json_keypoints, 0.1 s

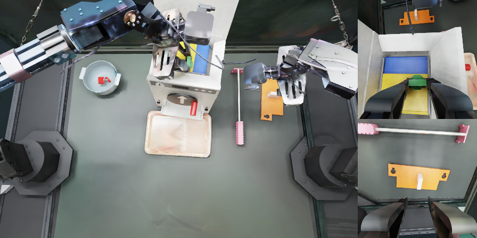R 221 -288 136, 8 -20 -98, 100 4 7, 31. L 250 -12 229, 2 -49 -87, -99 13 -10, 27. Camera -5 0 703, 22 2 -98, 1 -100 -1
{"right": {"points": [211.5, -264.4, 253.1, 196.0, -289.2, 134.0, 246.5, -287.2, 137.8]}, "left": {"points": [247.3, 46.9, 333.3, 227.3, -9.0, 226.5, 273.4, -15.1, 231.2]}}

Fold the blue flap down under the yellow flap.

{"right": {"points": [242.8, -253.2, 198.1, 212.4, -298.7, 88.0, 265.4, -303.4, 88.2]}, "left": {"points": [248.8, 48.2, 326.6, 241.6, -8.1, 220.4, 261.4, -10.7, 222.3]}}
